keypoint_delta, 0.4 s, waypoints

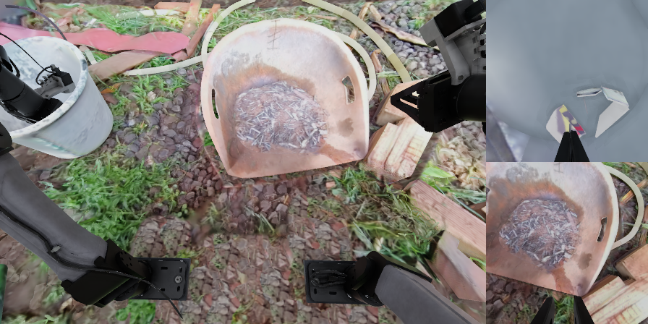R 262 315 241, -27 75 60, 92 1 40, 19. L -492 520 314, 0 100 -2, 96 0 -29, 1. Camera 590, -1 93 37, 100 2 0

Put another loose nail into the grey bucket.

R500500500496499498504500502 L501500500498499503506499500
